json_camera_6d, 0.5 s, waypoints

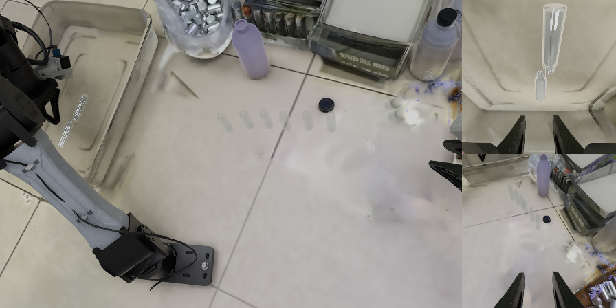R 287 3 511, -50 -32 81, 63 -77 9, 33. L -392 -78 822, 14 64 76, 92 19 -34, 33. Camera 696, -26 -31 -91
{"right": {"position": [0.287, 0.003, 0.511], "rotation": [-0.592, -0.556, -0.583, 0.633, -0.769, 0.091], "gripper": 0.033}, "left": {"position": [-0.392, -0.078, 0.822], "rotation": [0.359, -0.744, 0.563, 0.922, 0.192, -0.335], "gripper": 0.033}}

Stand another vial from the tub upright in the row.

{"right": {"position": [0.287, 0.003, 0.509], "rotation": [-0.591, -0.554, -0.586, 0.632, -0.770, 0.091], "gripper": 0.033}, "left": {"position": [-0.376, -0.062, 0.865], "rotation": [0.361, -0.740, 0.568, 0.921, 0.190, -0.339], "gripper": 0.033}}
